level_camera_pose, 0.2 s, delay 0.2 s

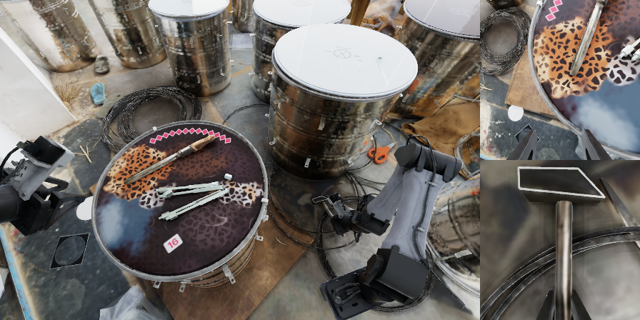R 372 898 288, -16 92 37, 94 2 35, 15. L -346 375 182, 21 80 57, 82 18 -55, 47. Camera 922, -2 83 56, 100 3 0
R593724322484592537594502535015 L413594295521580557582518445047

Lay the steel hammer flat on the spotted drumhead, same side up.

R593724323484591538593501536000 L412588299516574566580529447046
